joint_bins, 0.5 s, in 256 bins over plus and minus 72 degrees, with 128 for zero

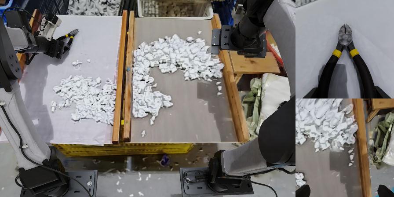R joints -6 85 84 -68 5 2, 323 -272 611, 33 -10 -94, -15 -99 5, 92. L joints 18 127 82 -7 31 35, 529 312 431, 66 -33 -68, -47 -88 -3, 70. Camera -87 -2 1063, 49 -4 -87, -3 -100 3

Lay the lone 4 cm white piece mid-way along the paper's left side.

128 128 128 128 128 128 255 127 128 128 126 124 127 255
